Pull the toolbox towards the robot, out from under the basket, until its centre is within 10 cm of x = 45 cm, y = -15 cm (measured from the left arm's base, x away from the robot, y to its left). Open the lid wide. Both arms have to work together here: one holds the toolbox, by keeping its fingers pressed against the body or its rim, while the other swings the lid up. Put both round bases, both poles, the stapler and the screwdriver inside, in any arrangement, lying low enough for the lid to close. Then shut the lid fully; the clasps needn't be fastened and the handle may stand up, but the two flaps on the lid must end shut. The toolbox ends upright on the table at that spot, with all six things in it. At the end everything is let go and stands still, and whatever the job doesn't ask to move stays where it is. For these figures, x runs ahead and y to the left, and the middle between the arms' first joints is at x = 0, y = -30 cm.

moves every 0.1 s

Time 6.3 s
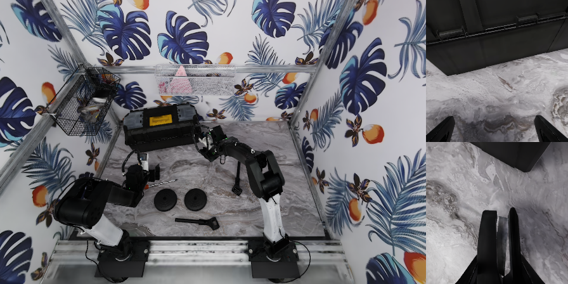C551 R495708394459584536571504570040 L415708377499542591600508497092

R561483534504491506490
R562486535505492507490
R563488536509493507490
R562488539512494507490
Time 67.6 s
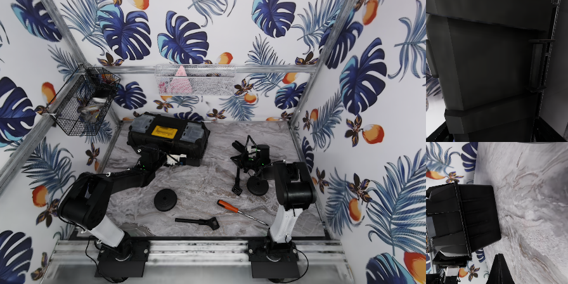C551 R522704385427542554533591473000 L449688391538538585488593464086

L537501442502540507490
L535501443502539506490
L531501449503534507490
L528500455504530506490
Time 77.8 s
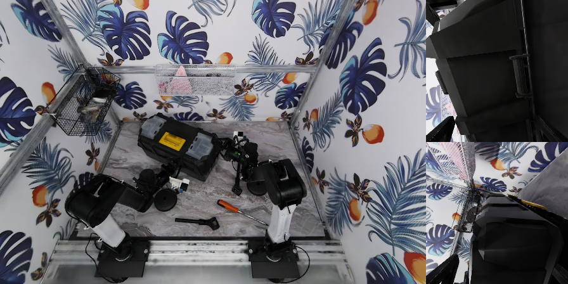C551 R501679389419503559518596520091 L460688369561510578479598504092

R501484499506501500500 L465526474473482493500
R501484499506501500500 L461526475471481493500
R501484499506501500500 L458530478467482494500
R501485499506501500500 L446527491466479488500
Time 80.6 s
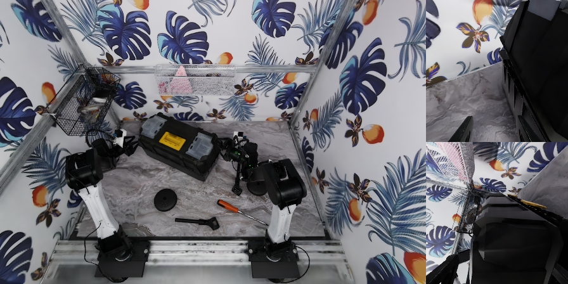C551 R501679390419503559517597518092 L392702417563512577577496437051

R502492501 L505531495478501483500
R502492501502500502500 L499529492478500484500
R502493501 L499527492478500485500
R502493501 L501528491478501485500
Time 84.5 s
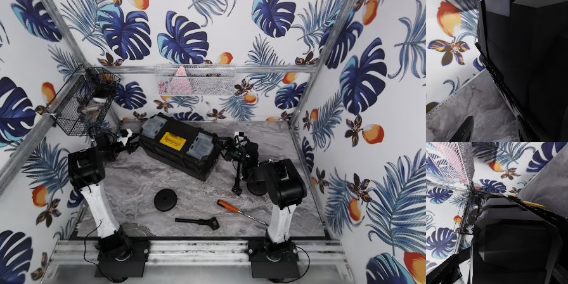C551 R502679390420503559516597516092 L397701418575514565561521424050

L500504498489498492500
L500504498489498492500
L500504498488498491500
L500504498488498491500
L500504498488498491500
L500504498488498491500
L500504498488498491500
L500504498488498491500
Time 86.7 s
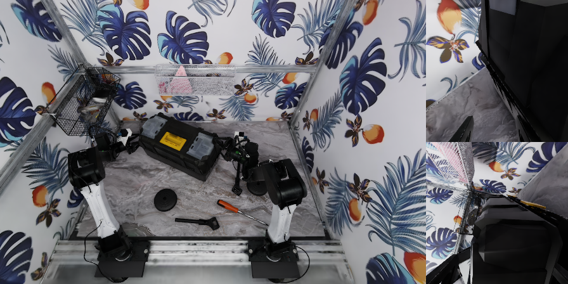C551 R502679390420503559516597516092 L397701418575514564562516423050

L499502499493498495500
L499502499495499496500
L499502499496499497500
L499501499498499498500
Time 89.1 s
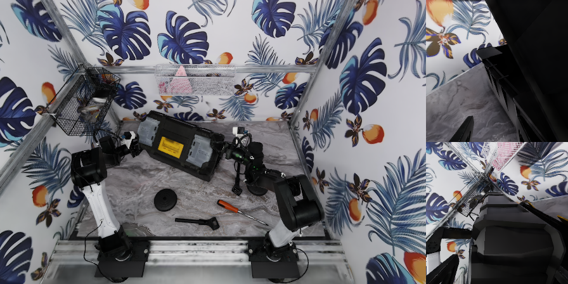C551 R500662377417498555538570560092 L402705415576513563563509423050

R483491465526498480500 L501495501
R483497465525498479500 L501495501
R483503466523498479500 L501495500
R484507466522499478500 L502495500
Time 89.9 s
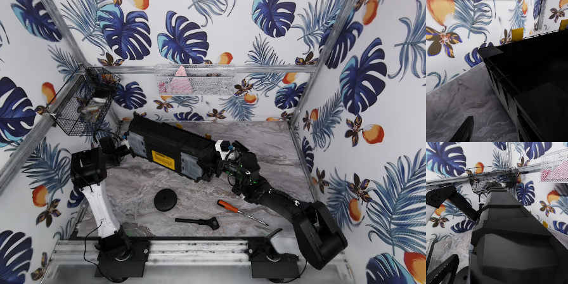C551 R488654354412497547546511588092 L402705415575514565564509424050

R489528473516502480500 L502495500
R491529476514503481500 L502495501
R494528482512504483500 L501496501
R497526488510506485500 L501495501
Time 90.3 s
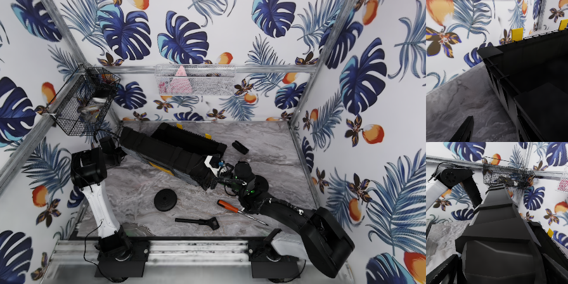C551 R482658343409500542542488590092 L402705415575514564564509424050

R499524491507506487500 L502495501
R500522492505505489500 L502495501
R502520496502504491500 L501496500
R502521498498503492500 L501496500
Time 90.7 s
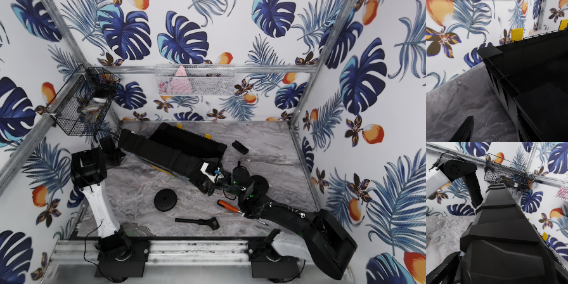C551 R481658341410500545543477587092 L402705415575514565564509424050

R503521501496503493500 L501496500
R503520501495503494500 L501496501
R503521501495503494500 L501496501
R503520501495503494500 L501496501
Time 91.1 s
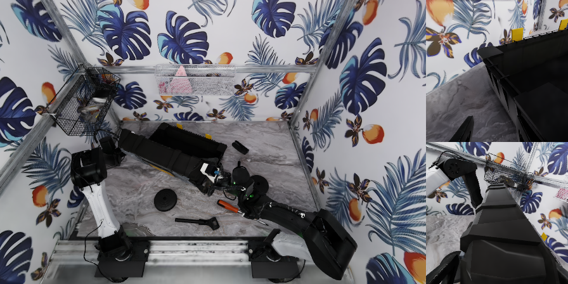C551 R481658341411500545543475587092 L402705415575514565564510424050

R503520501495503494500 L501496501
R503520501494502494500 L501496501
R503520501494502494500 L501496501
R503520500494502494500 L501496501
R503520500494502494500 L501496500
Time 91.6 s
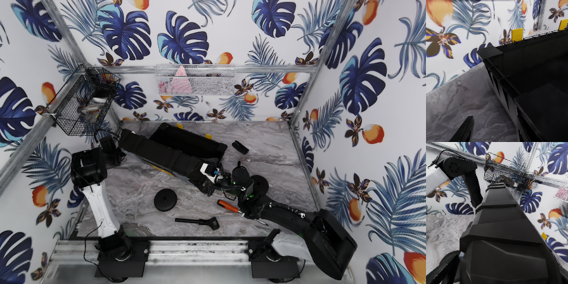C551 R481659341411501545543475587092 L403705415575514564564510423050

R503520500494502494500 L500497500
R503519500495502495500 L499497500
R503519500495502495500 L498498500
R503519500495502495500 L498498500
R503518500495502495500 L499498500
R503518500495502495500 L499498500
R503518500495502495500 L498498500
R503518500495502495500 L499498500
R503518500495502495500 L498498500
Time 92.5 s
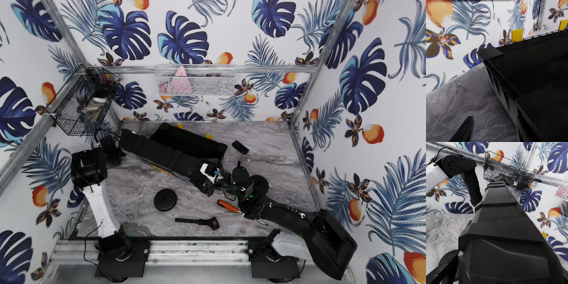C551 R481659341411502546544475586092 L403705415575514564564510423050

R503517500495502495500 L499498500
R502513499496501496500 L498498500
R500507499498500498500 L498498500
R500504499 L498498500
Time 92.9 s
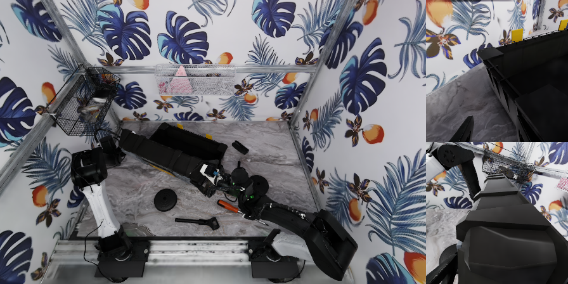C551 R482663341412506547545477586092 L403705415575514564564510423050

R500503498 L498498500
R499502498 L498498500
R499502498 L499498500
R499501499 L499498500
L499498500
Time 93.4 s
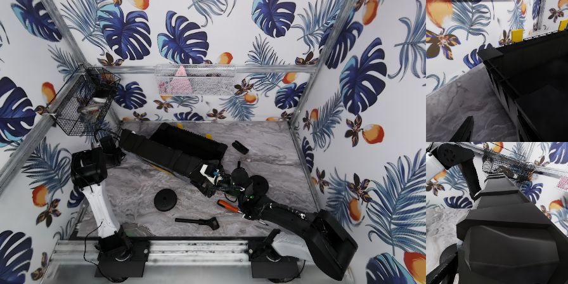C551 R482663341412507547545477586092 L403704415575514564563510423050

hold
R499501499
R499501499
R499501499
R499501499
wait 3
R509504494498499499500 L496501500496497497500
R518507488497498498500 L493502500492494493500
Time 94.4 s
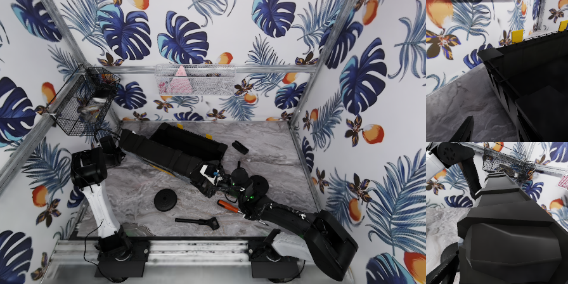C551 R483664340412508547544477587092 L403704415575514565564509424050

R528513484493499496500 L490504498489491491500
R532517483490499495500 L488505498488490490500
R531526478484501493500 L486506497487489489500
R530534472479502491500 L485507498487489489500
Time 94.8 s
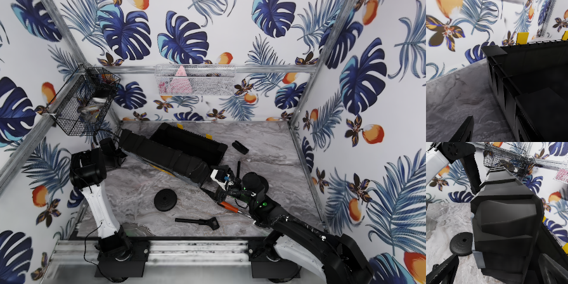C551 R493665335413513547544481587092 L402705413572514568569494428050

R518542463472501486470 L483508499487487490500
R508548457468501481470 L480508501488486490500
R495551451467498474484 L471506499489482491500
R491545452470498469500 L464504497491479492500
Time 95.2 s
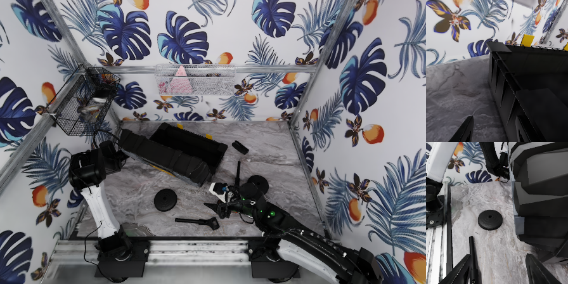C551 R493675318414538534536497593062 L401706411568515571573479435050

R486536458477499465500 L452499492493475495500
R482532463482498462500 L441494489496472498500
R479530475489500462500 L443493490498474500500
R478526486494502464500 L451495493499478501500
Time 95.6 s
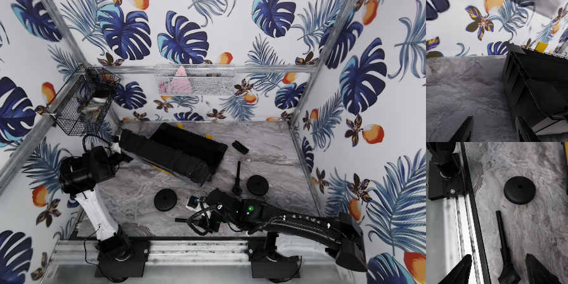C551 R483685304434573517526501597062 L390704405554517582583473451050

R477523498499504467500 L465500499499484501500
R474517506502505471500 L475505501499488500500
R469516515504506475500 L480507503498491500500
R466515520505506477500 L481507503498491500500
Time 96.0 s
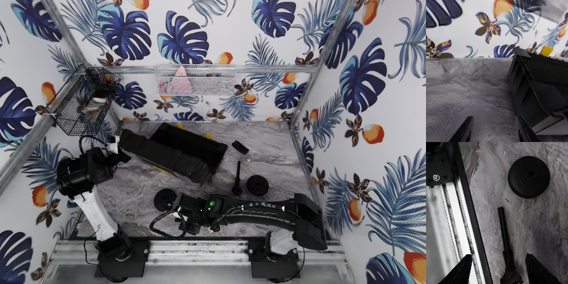C551 R470691305458589518526493596062 L388702405550516585585474454050

R459513528506506481500 L481508503498492500500
R452511533507506485500 L481508503498492500500
R444512540508507491500 L482507503499492501500
R438514546508507495500 L482507503499492501500
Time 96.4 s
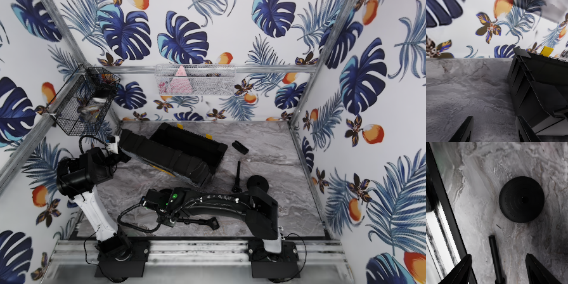C551 R450694314469592525528484595062 L387702405550516585585473455050

R451530543506506496500 L481507503499492501500
R467544540505505496500 L482508502498492501500
R490548527503504494500 L482508502498492501500
R497541518502502495500 L482508502498492500500
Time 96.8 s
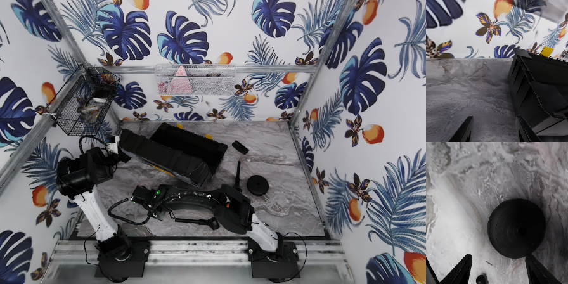C551 R440708323475592529531479593062 L387702405550516585585474455050

R497521511 L482508502498492500500
R498510509 L482508502498492500500
R500508507 L482508502498492501500
R502509506 L482508502498492501500
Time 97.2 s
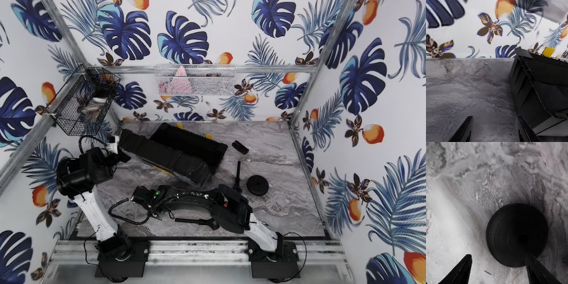C551 R438709324474592530531479593062 L387702405549517586586474456050

R503510505 L484507502499493500500
R504510505 L487507502499494500500
R505510504500502497500 L488507501499495500500
R505510504500502497500 L488508501498495500500
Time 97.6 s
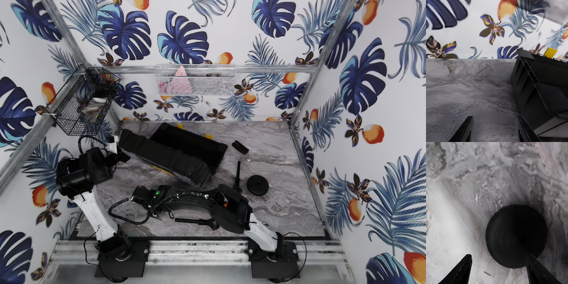C551 R438709324473591530531478592062 L386702405548516586586474457050

R505510504500502497500 L488508501498495500500
R505510504 L488509501498495500500
R505510504 L488509501498495500500
R504509504 L488509501498495500500
R503506502 L488508501498495500500
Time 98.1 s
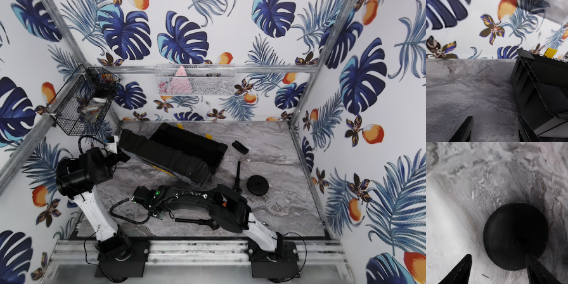C551 R439711325476592531532477592062 L386702405548516586587474457050

R502502501 L488508501498495500500
L490508501498496500500
L492508501498497500500
L493508501498497500500
L493508501498497500500
L493508501498497500500
L493508501498497500500
L493508501498497500500
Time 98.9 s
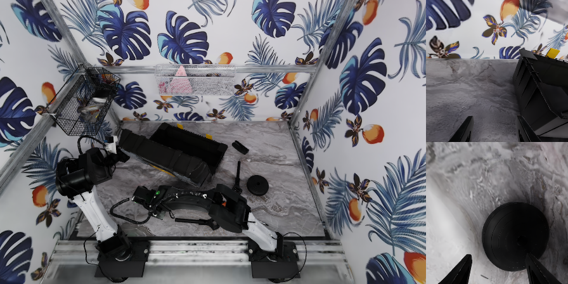C551 R439712326476592531532477592062 L385702405546516587587474458050

L493508501498497500500
L494508501498497500500
L495507500
L497507500
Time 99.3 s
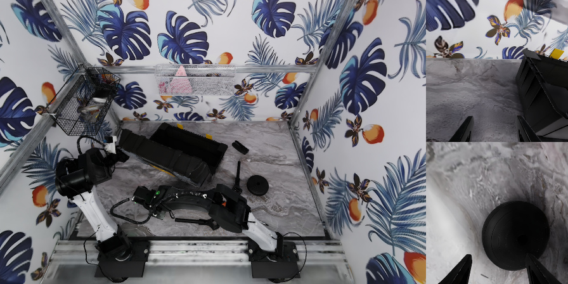C551 R439712325477592531532477592062 L383702405544517588588474461050

L499507500
L499507500
L500507500
L500506500
L500506500
L500507500
L500507500
L500506500
L500506500
L500506500
R497503502 L500506500
R495507504500499501500 L500506500
R495510505 L500506500
R494512506 L500506500
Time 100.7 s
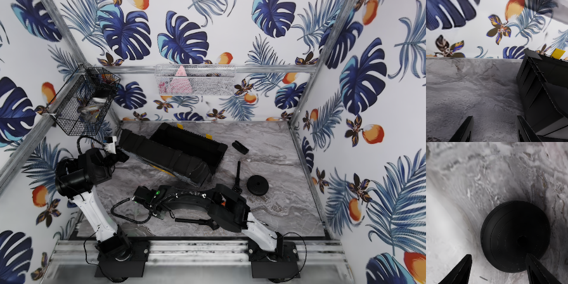C551 R439713326477592531533477592062 L383703405544517588588474461050

R494509504 L500505500
R494506502 L500504500
R495503500
R495503500
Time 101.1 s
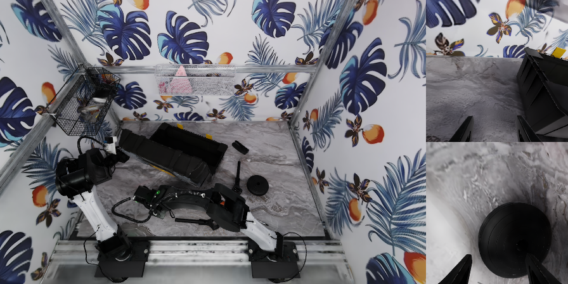C551 R439714327477592531533477592062 L383704405544518588588473461050

R495503500
R496503500
R496503500
R496503500
R496503500
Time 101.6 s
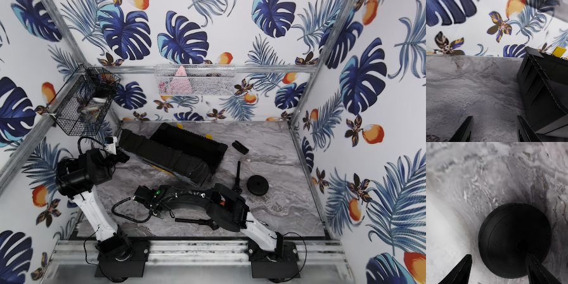C551 R439714327477592531533477592062 L383704405544518588588473462050

R496503500
R497503500
R497504500
R497504499
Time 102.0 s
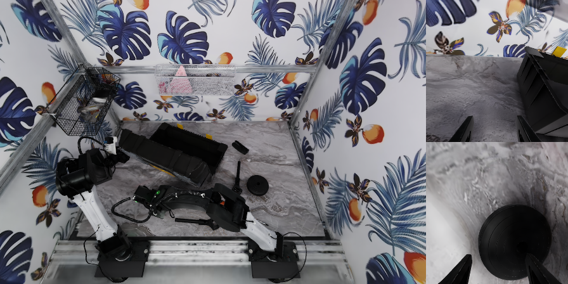C551 R438714327476592531533477592062 L383704405544518588588473461050

R498503499
R498502499
R498501499
R498501499
R498501499
R498501499
R498501499
hold
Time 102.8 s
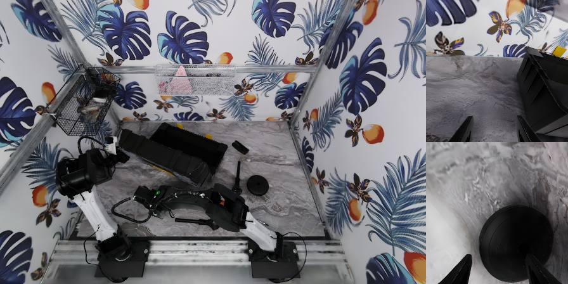C551 R438715327476592531532477592062 L383704405544518588588473461050

hold
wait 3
R499503501
R498507501501500501500
R498511501
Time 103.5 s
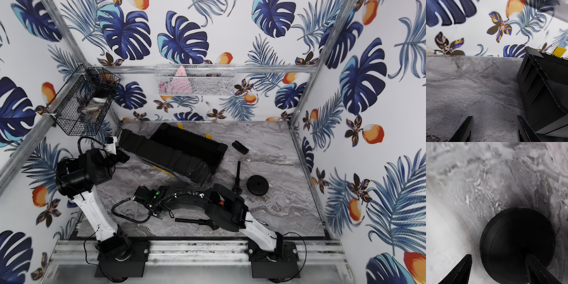C551 R437716327475592531532478592062 L383704405544518588588473461050

R500514501
R503517500
R504518500
R504517500
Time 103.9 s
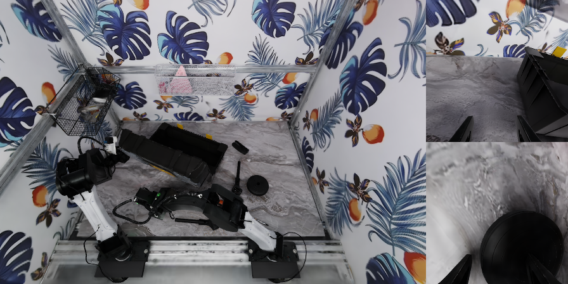C551 R437719327474591531532478592062 L383704405544518588588473461050

R504517500499501498500
R510518498499501496500
R516518496498501495500
R509517498498500495494
